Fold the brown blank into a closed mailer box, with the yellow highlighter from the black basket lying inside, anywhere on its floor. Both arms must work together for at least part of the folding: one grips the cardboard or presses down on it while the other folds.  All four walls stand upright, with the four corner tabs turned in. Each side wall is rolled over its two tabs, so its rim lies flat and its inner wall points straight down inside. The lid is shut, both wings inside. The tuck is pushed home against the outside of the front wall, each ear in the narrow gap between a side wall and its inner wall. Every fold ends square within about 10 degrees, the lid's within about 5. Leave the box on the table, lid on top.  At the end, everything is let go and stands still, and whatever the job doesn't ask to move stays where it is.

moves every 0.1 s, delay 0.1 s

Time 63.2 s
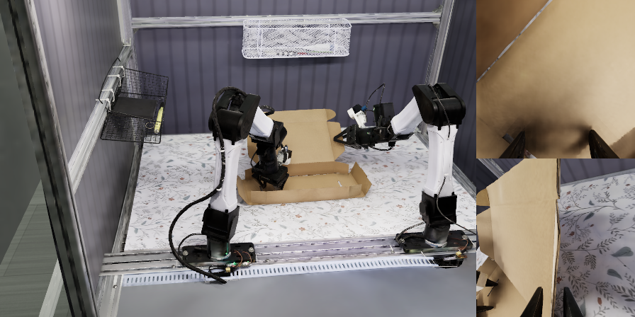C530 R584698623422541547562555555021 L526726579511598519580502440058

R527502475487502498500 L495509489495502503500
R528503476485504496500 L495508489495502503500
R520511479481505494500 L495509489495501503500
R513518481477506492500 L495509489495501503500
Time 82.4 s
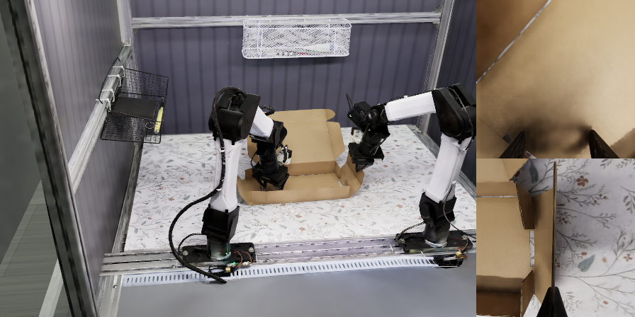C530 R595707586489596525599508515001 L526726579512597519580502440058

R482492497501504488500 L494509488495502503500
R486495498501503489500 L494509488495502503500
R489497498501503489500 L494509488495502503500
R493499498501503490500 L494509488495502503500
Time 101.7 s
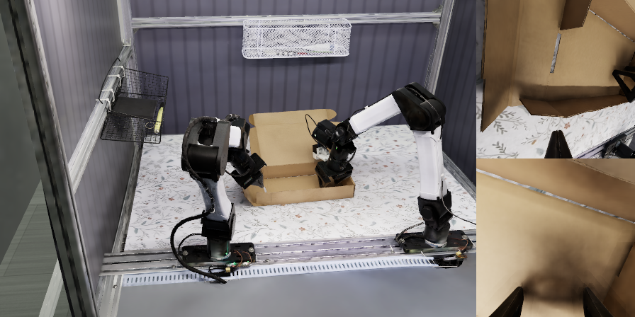C530 R573723588491597523589497545057 L517708559547584526577446533000

R496511492496498500500 L501516476
R496511492496498500500 L498526488499497502500
R496511492496498500500 L496535497496497502500
R496511492496498500500 L498537500497499502500
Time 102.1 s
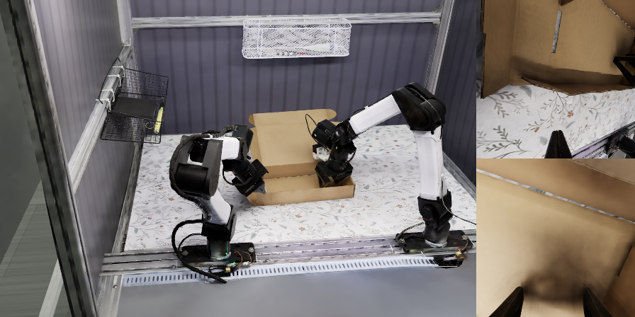C530 R573723588491597523589497545057 L518710551548583528577444531000

R496511492496498500500 L498526514
R496511492496498500500 L498515529501498501500
R496511492496498500500 L500507539502498500500
R496511492496498500500 L502500543504498500500
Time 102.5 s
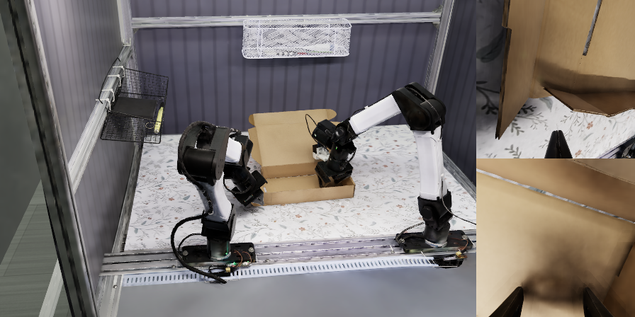C530 R573723588491597523589497545057 L517720551546586522578449535000

R496511492496498500500 L507497538505499499500
R496511493496498500500 L509498530504500499500
R496511492496498500500 L509501524
R496511492496498500500 L510502522
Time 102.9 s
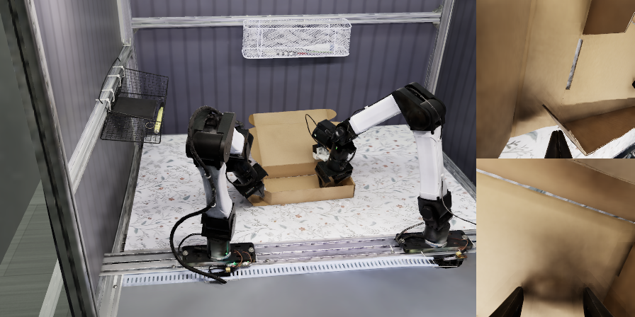C530 R573723588491597523589497545057 L518719563545586524578449536000

R496511492496498500500 L507502517
R496511492496498500500 L506502511
R496511492496498500500 L498486507500501500500
R496511492496498500500 L493471505500504501500
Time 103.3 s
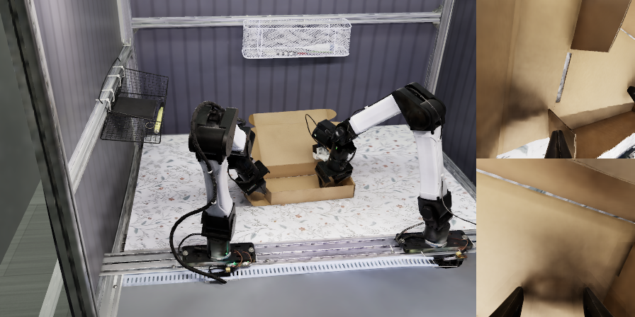C530 R573723588491597523589497545057 L519719566545586525578448535000

R496511492496498500500 L483466507504507502514
R496511492496498500500 L474470506509510503509
R496511492496498500500 L466490499509511505519
R496511492496498500500 L466503495508512505511
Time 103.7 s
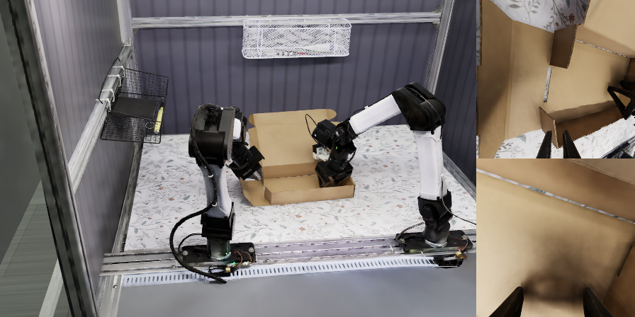C530 R573723588491597523589497545057 L514708571546584530580447527012

R496511492496498500500 L472507495508512505507
R496511492496498500500 L478509494506510503514
R496511492496498500500 L483510493503507502514
R496511492496498500500 L486510494502505502508
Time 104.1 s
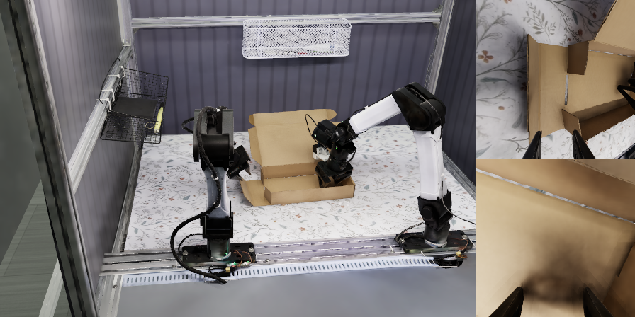C530 R573723588491597523589497545057 L504707572544583534584448517028

R496511492496498500500 L489510494501503501500
R496511492496498500500 L491510494
R496511492496498500500 L492509494500501500500
R496511492496498500500 L492508495
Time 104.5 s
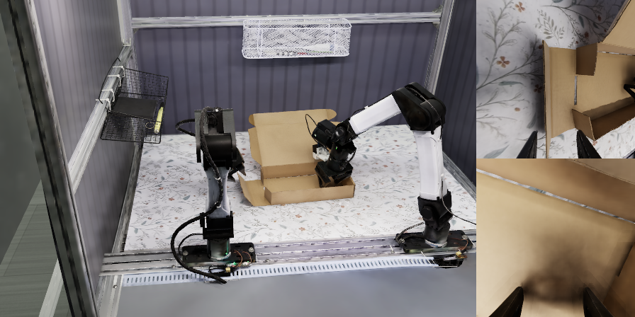C530 R573723588491597523589497545057 L500708572543583535585450514035

R496511492496498500500 L493509495
R496511492496498500500 L493508496500501500500
R496511492496498500500 L496508495
R496511492496498500500 L499509495
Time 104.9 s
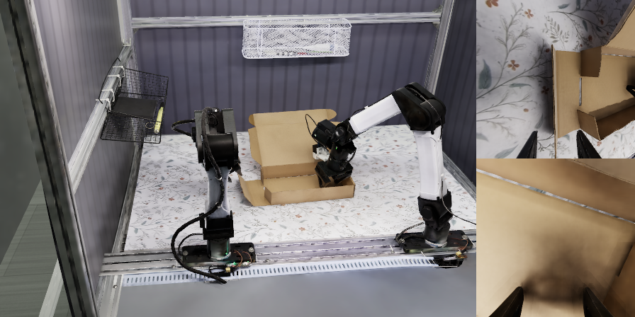C530 R573723588491597523589497545057 L497708572543583537586450513035

R496511493496498500500 L501509495
R496511492496498500500 L501508495
R496511492496498500500 L501508495
R496511492496498500500 L501508495
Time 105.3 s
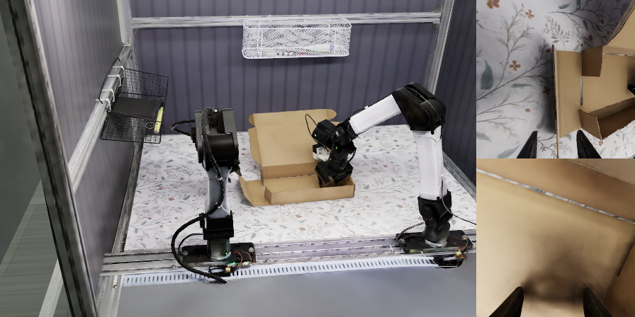C530 R573723588491597523589497545057 L496708571543583537586450512035

R496511492496498500500 L501507496
R496511492496498500500 L500503499
R496511492496498500500
R496511492496498500500 L500501502
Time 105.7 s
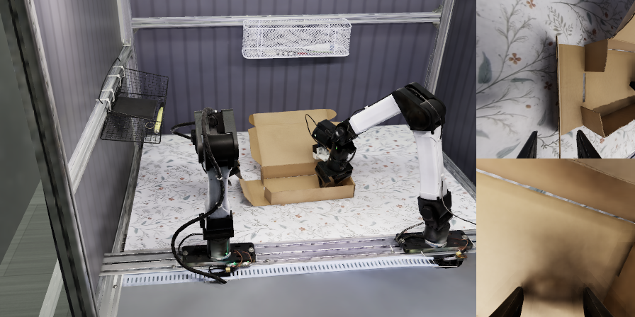C530 R573723588491597523589497545057 L496710570543583535586450513035

R496511492496498500500 L500501502
R496511492496498500500
R496511492496498500500
R496511492496498500500
R496511492496498500500
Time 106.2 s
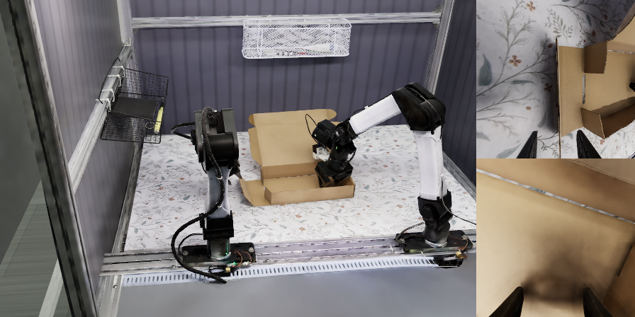C530 R573723588491597523589497545057 L496710570543583536586450512035

R496511492496498500500
R496511492496498500500
R496511492496498500500 L507508503501498499500
R496511492496498500500 L513517506503496498500
R496511492496498500500 L515521506502496498500
R496511492496498500500 L513519509502496500500
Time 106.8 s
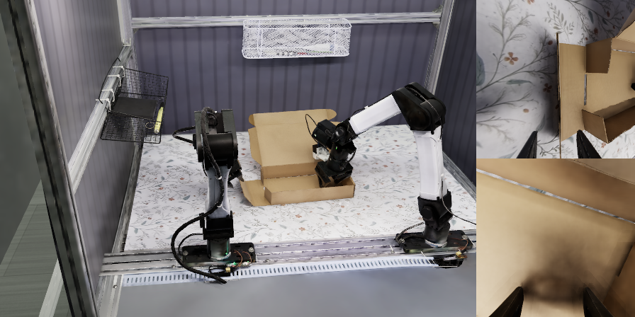C530 R573723588491597523589497545057 L499714570545582536585448513035

R496511492496498500500 L510515510502497501500
R496511492496498500500 L509516507501498502500
R496511492496498500500 L505511504
R496511492496498500500 L501505505501497502500
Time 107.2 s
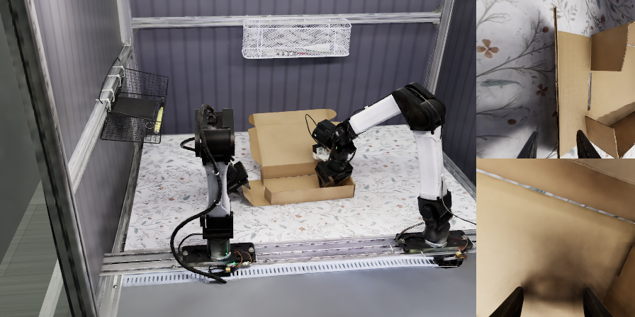C530 R573723588491597523589497545057 L504720570546582534584447513035

R496511492496498500500 L497499506502497502500
R496511492496498500500 L497499505502498502500
R496511492496498500500 L497500503501498502464
R496511492496498500500 L497500503501498502464
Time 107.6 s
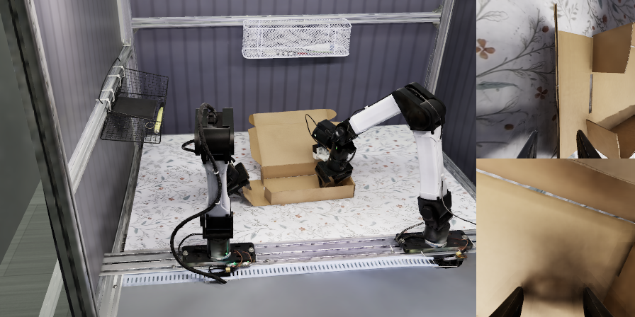C530 R573723588491597523589497545057 L504721570546582536584447514024

R496511492496498500500 L498500502501498502487
R496511492496498500500 L498500502
R496511492496498500500 L498500502
R496511492496498500500 L498500502
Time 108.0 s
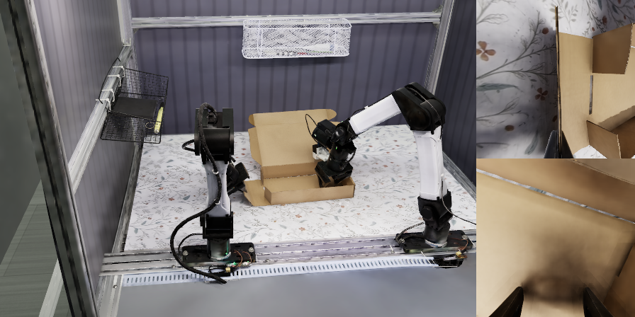C530 R573723588491597523589497545057 L504721571545582536584448513001

R496511492496498500500 L496493498497496508499
R496511492496498500500 L494487495493494515499
R496511492496498500500 L499477497492494520499
R497511492496498499500 L503471500493494522499
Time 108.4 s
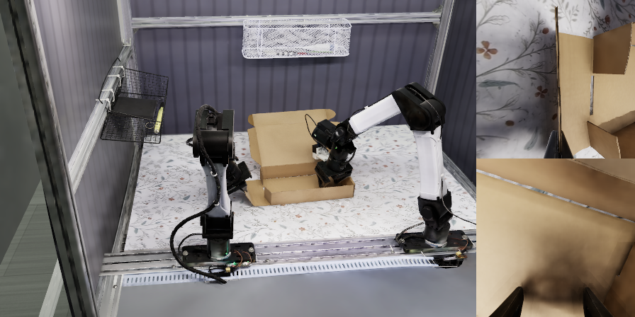C530 R573723588491597523589498545057 L504720570539585536587453514001

R498511492496498499500 L508471501493494521499
R498511492496498499500 L513472502494494520499
R498511492496498499500 L517477503495495519499
R498511492496498499500 L519482504496496519499
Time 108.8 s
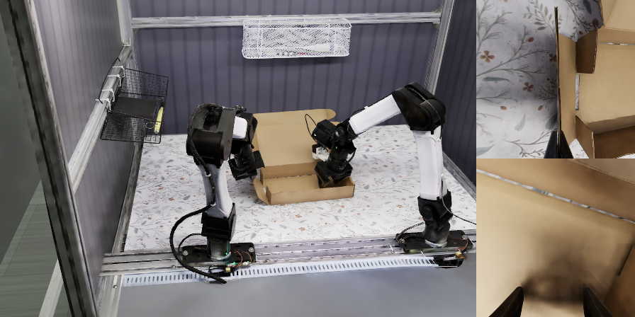C530 R572723588491597523589498545057 L509712571519593533596475515001

R498511492496498499500 L515488504496497519499
R498511492496498499500 L510492503496497520499
R498511492496498499500 L506495502496497520499
R498511492496498499500 L504496502496498520499
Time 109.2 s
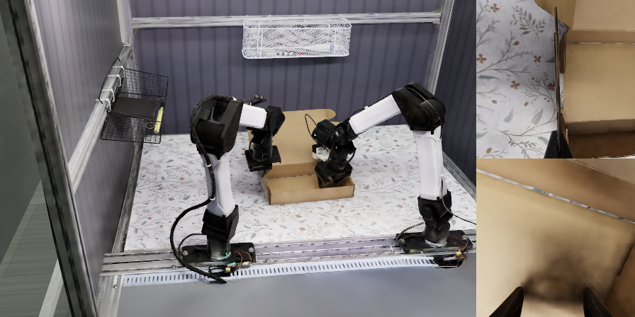C530 R572723588491597523589498545057 L518707573500596530599495516001

R498511492496498499500 L500496501496498519499
R498511492496498499500 L497496501496498519499
R498511492496498499500 L499497501496499517499
R499511492496498499500 L503497503497499516499
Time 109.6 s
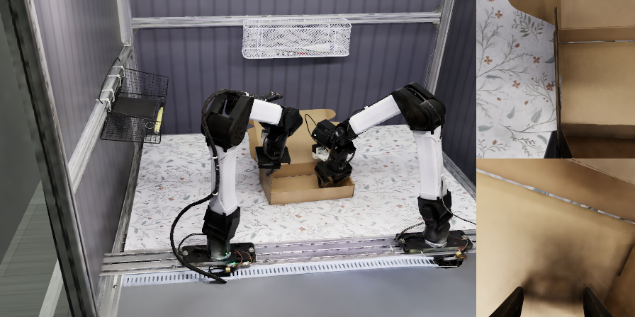C530 R572723588491597523589498545057 L521707573484595527598512515001

R499511491496498499500 L501497502497499511499
R499511491495498499500 L500496502498499506499
R499511491495498499500 L499496501
R499511491496498499500 L499496501
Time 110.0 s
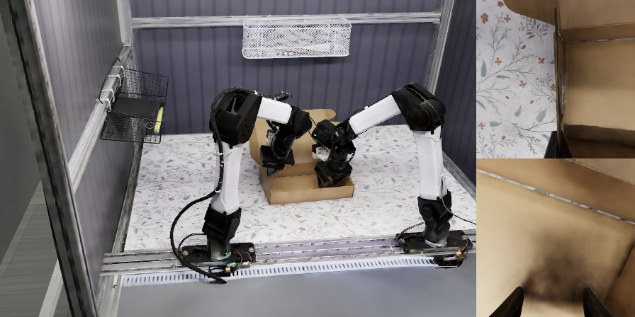C530 R572723588490597523589498545057 L521707574474593526596523515001

R499511491496498499500 L499496501
R499511491495498499500 L499496501
R499511491495498499500 L500496501
R499511491495498499500 L500496500
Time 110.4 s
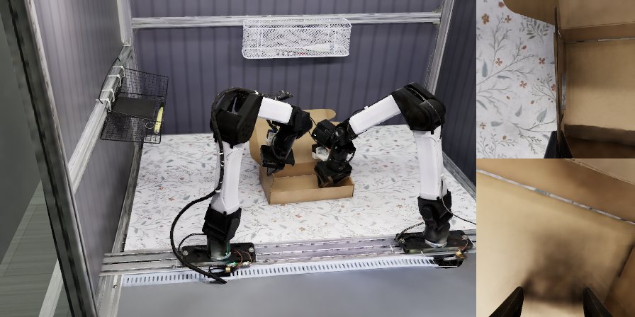C530 R572723588490597523589498545057 L521707574473593525596524514001

R499511491495498498500 L501497500
R500512490495498498500 L501498499
R500512490495498498500
R500512490495498498500
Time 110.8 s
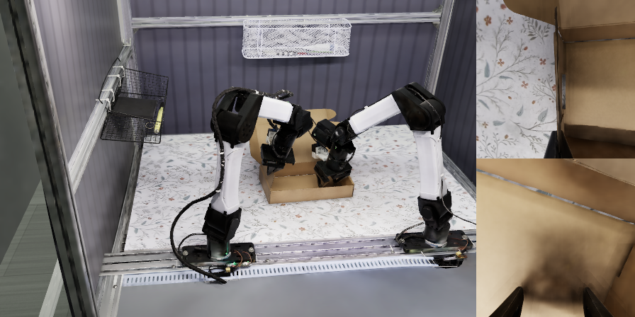C530 R572723589490597524589498545057 L521707574472593525596525514001

R500512490495498498500
R500512490495498498500
R500512490495498498500
R500512490495498498500
R500512490495498498500
R500512490495498498500
R500512490495498498500 L500500500500500499525
R500512490495498498500 L500499500500500499525
R500511491496498499500 L499499500500501501517
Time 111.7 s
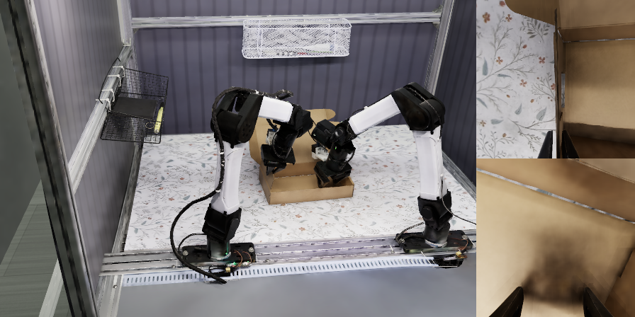C530 R572723589490597523589498545056 L521707574473593524596524516009

R500511491496498499500 L497501499500502502500
R500511491496498499500 L496501498499503503500
R500511491496498498500 L496501498499503503500
R500511491496498499500 L496489495498502504500
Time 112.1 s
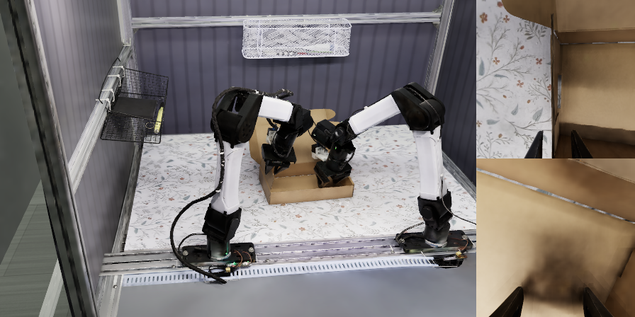C530 R572723589490597523589498545056 L523706574475594525596521517025

R500511491496498499500 L496477492496502505500
R500511491496498499500 L501464498498501503500
R500511491496498499500 L506459503501501501500
R501511491496498499500 L504474499
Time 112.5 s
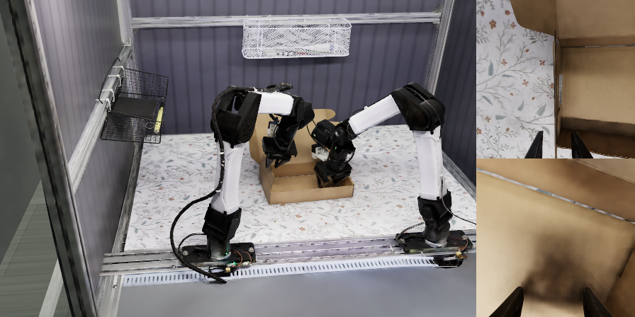C530 R572723589490597523589498545056 L524698576475593526596521517025

R500511491496498499500 L499491494498501504500
R500511491496498499500 L495502492496500505500
R500511491496498499500 L495503495497500504500
R500511491496498499500 L496502497498500503500
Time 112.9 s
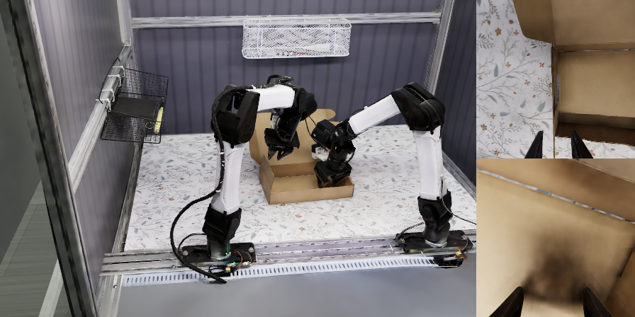C530 R572723589490597523589498545056 L525693576476593526597521516025

R500511491496498499500 L497502498499500503500
R500511491496498499500 L498502498
R500511491496498499500 L499502499
R500511491496498499500 L500502500
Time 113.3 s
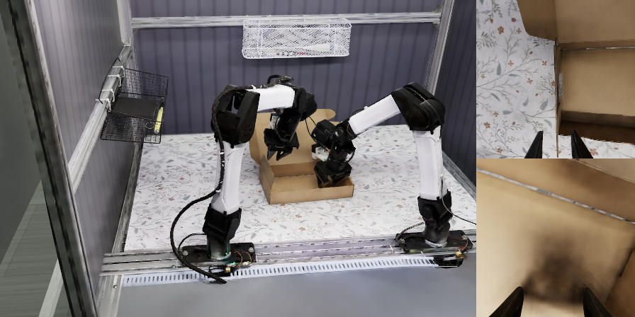C530 R572723589490597523589498545056 L524693575474593525596522515025

R500511491496498499500 L500502501
R500511491496498499500 L500502501
R500511491496498499500
R500511491496498499500
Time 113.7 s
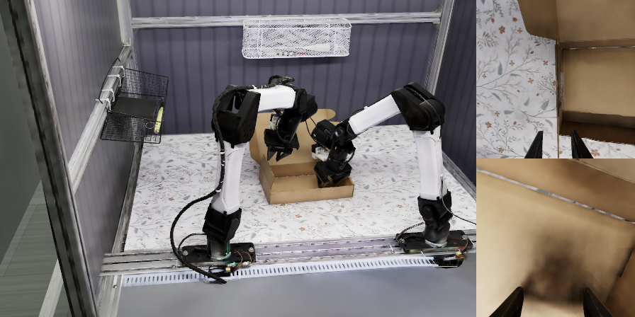C530 R572723589490597523589498545056 L524694575473593525596524515025

R500511491496498499500
R500511491496498499500
R500511491496498498500 L491503501502502492513
R500511491496498499500 L481505502504504484513
R500511491496498499500 L469508500506503479519
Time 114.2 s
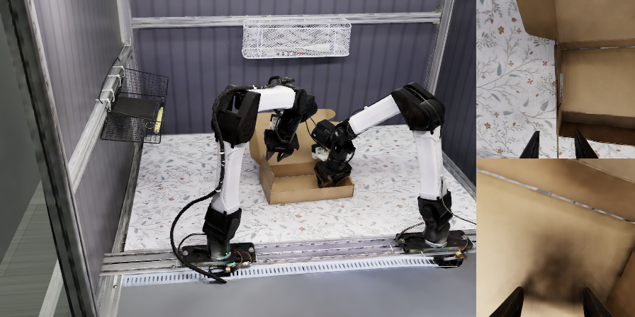C530 R572723589490597523589498545056 L522695575475593525596522515035

R500511491496498499500 L466503502509501477513
R500511491496498499500 L484499506510503481507
R500511491496498499500 L497511505507504486512
R500511491496498499500 L504523504504503490511
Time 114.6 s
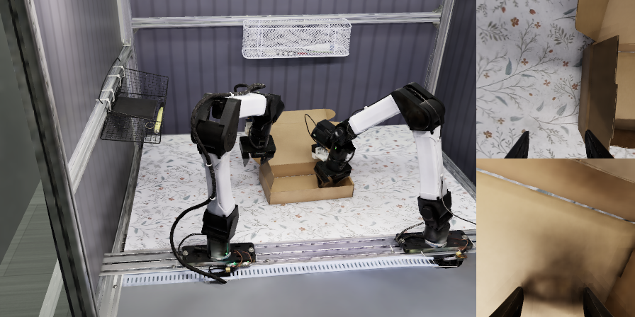C530 R572723589490597523589498545056 L509697573488595529598507520053

R500511491496498499500 L512526502502502493510
R500511491496498499500 L521520506503502494505
R500511491496498499500 L530513512504502494506
R500511491496498499500 L533516511504502496500
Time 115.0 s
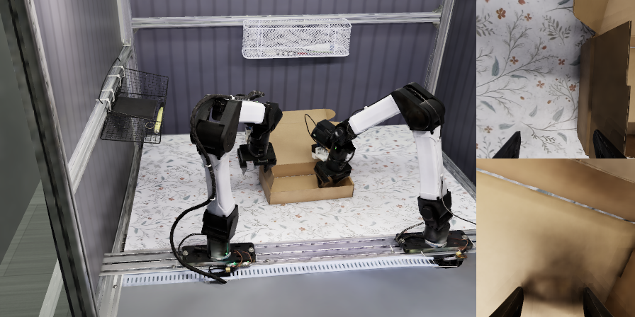C530 R572723589490597523589498545056 L511704573491595529598504519067

R500511491496498499500 L529519510503502497500
R500511491496498499500 L526520511504501498500
R501511491496498499500 L516522510504501498500
R500511491496498499500 L508525507503500498500
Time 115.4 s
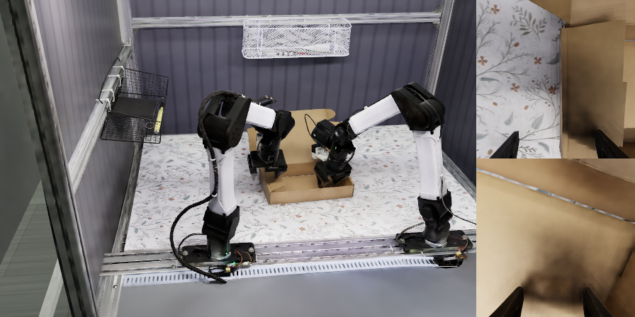C530 R572723589490597523589498545056 L519711574491595528599504516069

R500511491496498499500 L498525503503500498500
R500511491496498499500 L493524500
R500511491496498499500 L494517501
R500511491496498499500 L492512502502501498500
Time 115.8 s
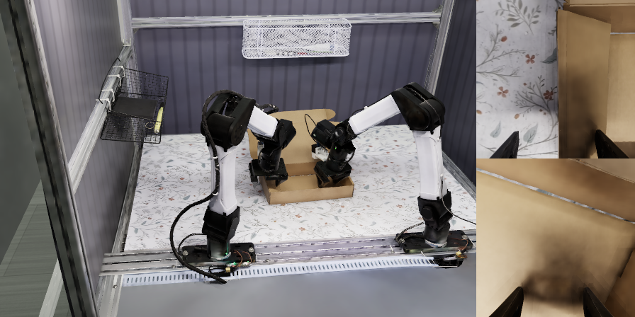C530 R572723589490597523589498545056 L519719573491595529599505516069

R501511491496498499500 L491509503502501498500
R501511491496498498500 L491509501
R500511491496498499500 L492507500
R500511491496498499500 L493505500501502498500
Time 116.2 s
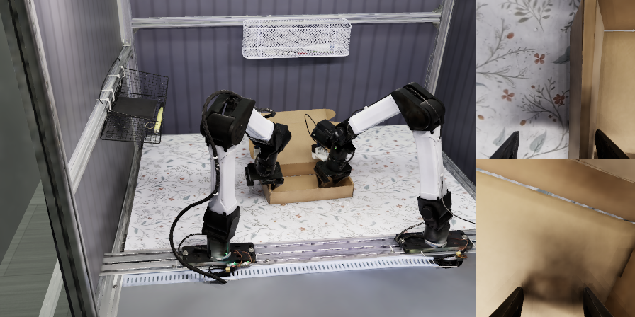C530 R572723589490597523589498545056 L516722573490595529598505517069

R500511491496498499500 L493503500501502497500
R500511491496498499500 L494502499501502497500
R500511491496498499500 L494501499501502497500
R500511491496498499500 L495499499502502496500
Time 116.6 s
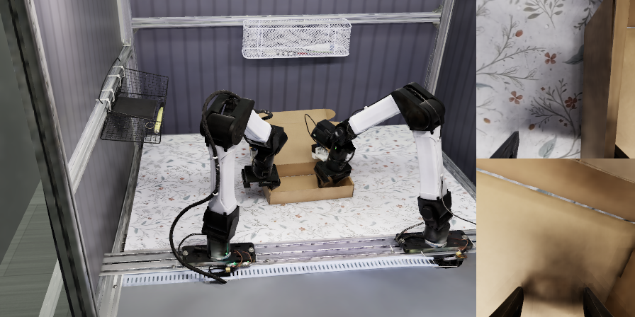C530 R572723589490597523589498545056 L513723573489595528598506517069

R501511491496498498500 L496498499502501496500
R500511491496498499500 L498498499502501496500
R501511491496498499500 L499498500502501497500
R501511491496499498500 L499498500502501497500
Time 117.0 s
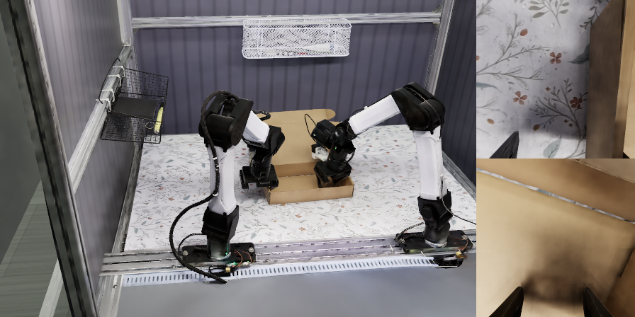C530 R572723589490597523589498545056 L512724573490596528598506517069

R501511491496498498500 L499498500502501497500
R501511491496498498500 L499498499502501497500
R501511491496499499500 L500498500
R501511491496499498500
R502511491496499498500
